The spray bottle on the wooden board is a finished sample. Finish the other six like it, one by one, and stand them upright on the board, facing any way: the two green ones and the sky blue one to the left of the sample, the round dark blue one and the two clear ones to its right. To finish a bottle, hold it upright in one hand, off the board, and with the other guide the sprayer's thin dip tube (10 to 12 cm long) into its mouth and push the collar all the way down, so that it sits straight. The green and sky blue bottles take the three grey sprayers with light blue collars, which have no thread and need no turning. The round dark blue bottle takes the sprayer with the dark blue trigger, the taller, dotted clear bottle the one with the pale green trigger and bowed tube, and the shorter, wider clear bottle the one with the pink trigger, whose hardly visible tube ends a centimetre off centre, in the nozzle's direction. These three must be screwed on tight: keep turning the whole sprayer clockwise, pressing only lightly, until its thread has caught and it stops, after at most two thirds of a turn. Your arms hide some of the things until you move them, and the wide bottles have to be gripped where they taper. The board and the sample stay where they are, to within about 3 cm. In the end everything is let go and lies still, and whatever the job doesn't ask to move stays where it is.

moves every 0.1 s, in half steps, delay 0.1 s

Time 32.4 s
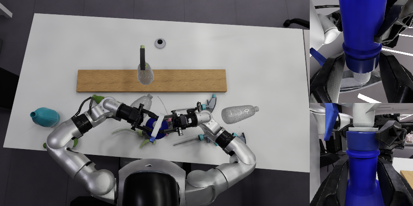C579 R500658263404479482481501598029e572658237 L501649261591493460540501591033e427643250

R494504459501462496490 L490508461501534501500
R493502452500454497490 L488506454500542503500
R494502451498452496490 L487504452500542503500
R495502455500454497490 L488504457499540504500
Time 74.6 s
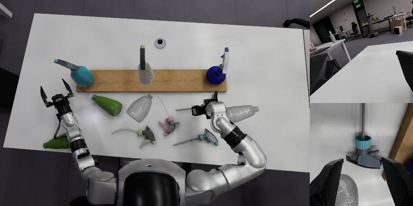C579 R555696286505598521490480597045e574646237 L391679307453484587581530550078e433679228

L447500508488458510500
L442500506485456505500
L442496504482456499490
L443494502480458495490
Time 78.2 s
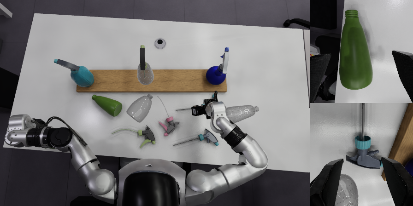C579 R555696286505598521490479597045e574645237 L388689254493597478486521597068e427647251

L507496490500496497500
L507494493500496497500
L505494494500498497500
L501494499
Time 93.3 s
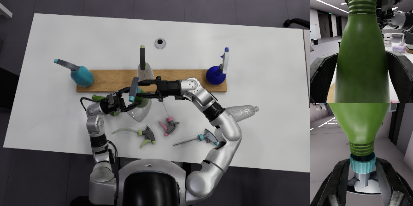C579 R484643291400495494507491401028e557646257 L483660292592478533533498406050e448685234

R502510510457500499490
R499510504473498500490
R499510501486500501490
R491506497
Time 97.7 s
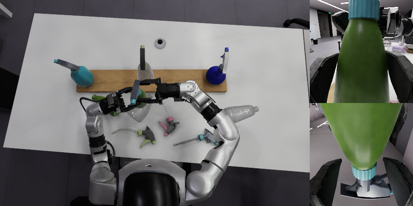C579 R484649291400495493507495400049e557649257 L483659292592479533533498406049e446684233

R550506505497504503500
R548510507492506503500
R536516509482514505500 L478510521500486500490
R524520509473522505500 L458520540500472500490
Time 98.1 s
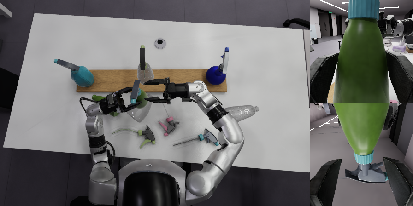C579 R492651292400494496504493400049e561649254 L483660292592479534534498406049e446684233

R510516507477518504500 L459518538500474500490
R507518507476520502500 L455520540500470500490
R509524508472524504500 L449524546500466500490
R509522505476518502500 L458520537500472500490
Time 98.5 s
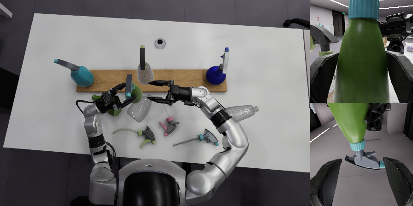C579 R495654293401493510492480402049e564650251 L476663298585479548549498413049e446685232

R504522504476518502500 L453520539500470500490
R507528507472524501500 L446522543501464499490
R506526503476520502500 L457518534500472500490
R506528503475520501500 L453520536500470500490
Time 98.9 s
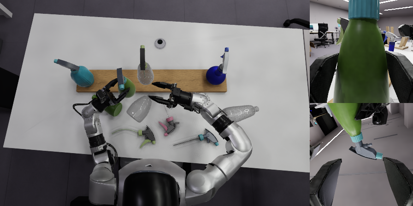C579 R496657295403494524479466408049e567651247 L468667305574478564565497424049e447685232

R507532504472524501500 L446520540501466501490
R507528501476518499500 L456514533501472501490
R506530500475520501500 L454516531501472501490
R507534501472526498500 L448518536501466501490
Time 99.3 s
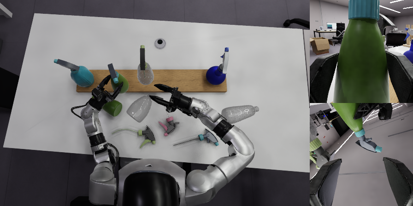C579 R498661295407497536469455416049e569652245 L460671311561479576577496437049e448685233

R511542500466532498500 L434524545501458501490
R513542498465532500500 L434526545499456501490
R514544497465532500500 L438528541497456503490
R513540495469528498500 L450528533497462503490
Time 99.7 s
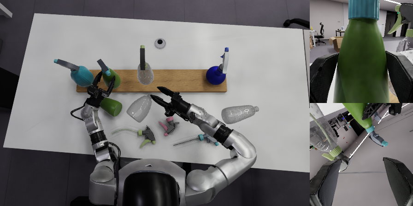C579 R499667296415506553454442433049e570653242 L449676317541480589590496457049e450685235

R508532494474520498500 L465520523497472503490
R510532493477520498495 L481522515500486503490
R512532492477520498495 L490522510500494503490
R511532491477518498500 L493522507
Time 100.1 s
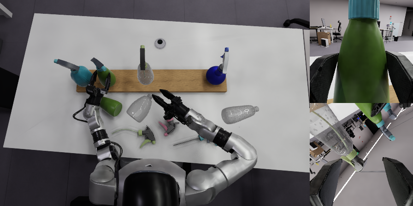C579 R501671296424514563445434449046e571653240 L443681321526482595596495472049e451684236

R510524493483512498500 L496514504
R508524491483512498500 L499506504
R508526491483512498500 L501502501
R508526488483512498500 L501500501
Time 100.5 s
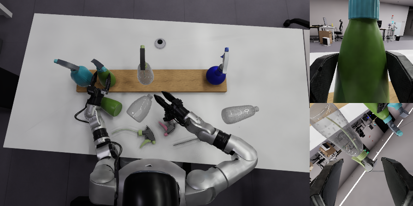C579 R503674296430521568441430460045e571654239 L442685321525483595596495474049e450684238

R508526488483512498500 L501500501
R507526487483512498500 L502502504
R504520490487508499500
R501516490492502500500
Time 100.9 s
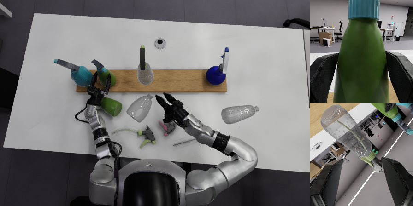C579 R505676295436527572437428470045e572654239 L442685321525481595596496474049e450683238

R498512490
R498512490
R498512490
R497512492
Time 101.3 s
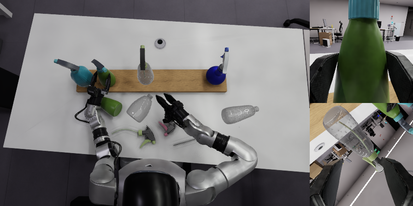C579 R505677295436528572437428472045e572655239 L442685321526481595596496473049e450683239

R498508493
R498504496
R498502496
hold
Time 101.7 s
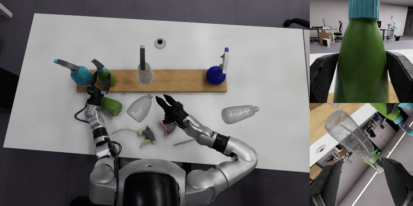C579 R505678294436528571437427472045e572655238 L442685321526482595596497473049e450683239

hold
hold
hold
R511514497489512498500 L499500499500500500516
R520528494476524497500 L500500500500500500516
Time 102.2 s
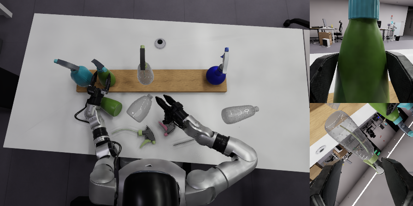C579 R505678294436529571437427473045e572655238 L442685321526482595596497473050e450683238

R526534489469532498500 L495496479500500500514
R529534486467532500500 L489488459
R528530485469528498500 L478484439
R525526485472526498500 L472480433503500497500
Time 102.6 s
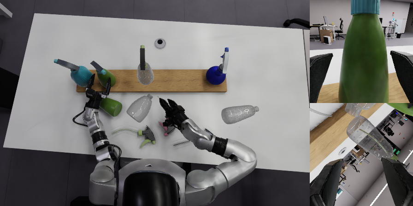C579 R509684292449543575433426497045e572656237 L440686317525485596597497474064e450685234

R522520488477522498500 L474484437
R522518488479522499500 L459494451494494495500
R524518486477522501500 L442510460484490491500
R524518486477522501500 L435518464478488491500
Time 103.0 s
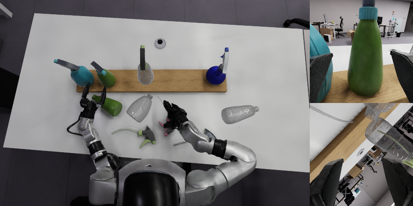C579 R513688290461556573432429518045e572657237 L435687307524488596597495475064e449687225

R526520483477522501500 L430524473475484488500
R529522481475524501500 L424528482474482487500
R525518482477520501500 L433524487478482488500
R532516480475522501500 L430528490475480485500
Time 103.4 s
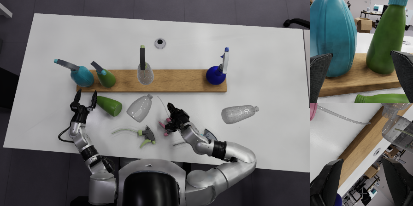C579 R518692287470566569436433537045e572657236 L424691303516502599598487484064e444686221

R537520475470524500500 L426532494471478481500
R530514479477520501500e505506486 L439524495477484487500
R532514475476520502500e505504483 L440524497477482484500
R537514472472522501500 L436526498472478483500
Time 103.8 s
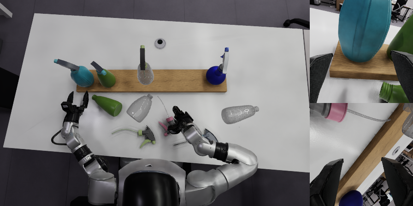C579 R524695283478577560442440555045e573656235 L414696302507517598598479497064e440684223

R547512464466526501500 L427524503468474479500
R551516457463528501500 L431526501465474476500
R552514450462526503500 L439524504466472474500
R550510449462524503500 L446520505466472474500
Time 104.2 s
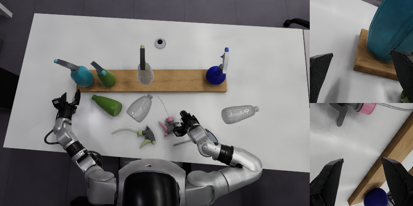C579 R532698276487587547451453574045e575654231 L403699304497535594594470515064e435680228

R550504446460524501500 L459516506468472473500
R550500443459522503500 L463514504466472474500
R550496440458520502500 L475512501466472474500
R550494440458520502500e504450469 L479508499466470474500
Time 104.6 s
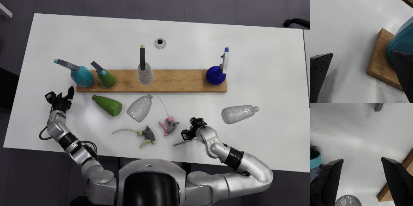C579 R542699267493596526463473589045e577646225 L397700306489554584585462536064e432674237

R547488440457518499500e500452473 L487510493466472474500
R547486440457518499500 L490508488466472474500
R531486466474512498500 L498510482466474474500
R512494484487506502500 L503508479466474474500
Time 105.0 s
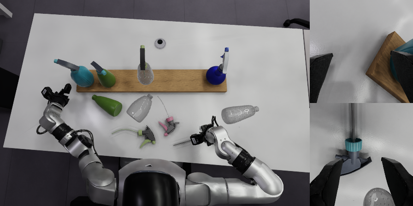C579 R551697257496600503472497596045e578637221 L395700306485570570572459556064e431666245

L512506473465476473500
R504500498 L517504470464476474500
R506502500 L527504465465480473500
R506502500 L534502463464482472500
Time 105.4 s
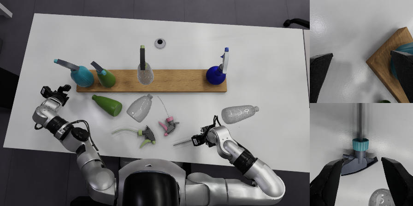C579 R551697255495600499473499596045e577635220 L398700303488585551557463574064e431658250

R504500501 L544496462464486472500
L554492463463488469500
L571490468465496467500
L582486473466502466500
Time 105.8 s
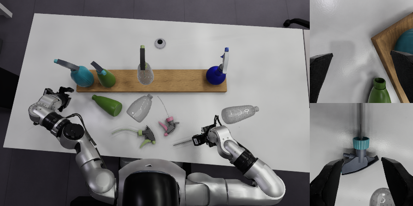C579 R552697255495600499474500596045e577635220 L404698297499595531544473586064e431651253

L559490484478504477500
L565488492484506477500
L571486497485510478500
L575478501486510476500
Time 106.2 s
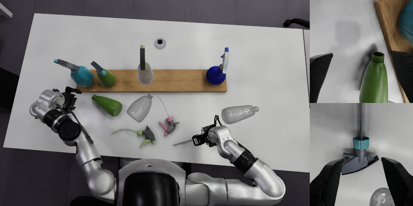C579 R552697255495600499474500597045e577635220 L415696293513598516541479589064e433648255

L550488500491508483500
L544490500494508486500
L541488503494508489500
L543484504495508487500
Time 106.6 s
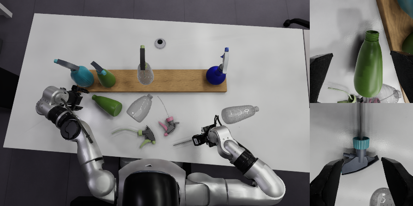C579 R552697255495600499474500597045e577635220 L423694293524597510542481589064e436647258

L535488503495508490500
L533490503497508492500
L528492505498508493500
L526492505498506493500
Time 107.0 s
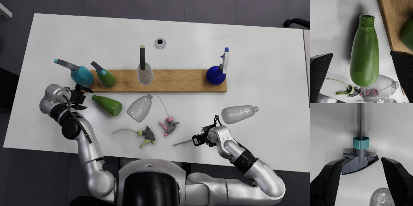C579 R552697255495600499474500597045e577635220 L428692293530595506543481589064e438645259

L524492506498506496500
L523488508498506496500
L520490505498506496500e501480501
L514492505500506497500
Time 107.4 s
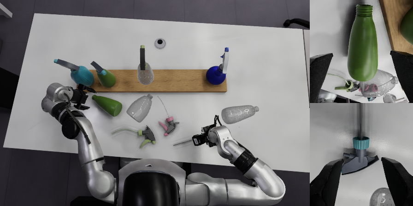C579 R552697255495600499474500597045e577635220 L431691292533594503543482588064e439644260

L509494505
L507496510504504501500
L506494511504504501500
L505492510504504501500
